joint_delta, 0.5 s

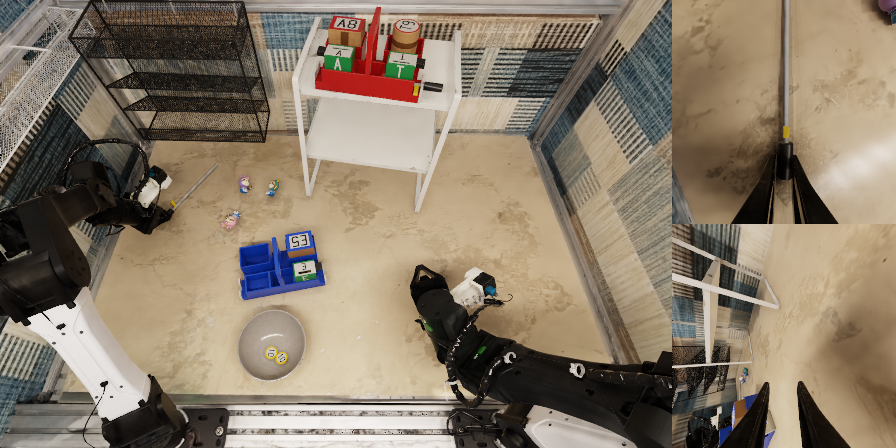R joints 45 74 11 29 36 91, 275 -173 77, 89 5 -45, -40 -38 -83, 30. L joints 25 126 86 -29 26 50, 464 442 14, 46 -26 -85, -49 -87 1, 13. Camera -2 0 744, 52 1 -86, 0 -100 -1

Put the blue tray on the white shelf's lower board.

R722786706671764089499 L507447491434510526487
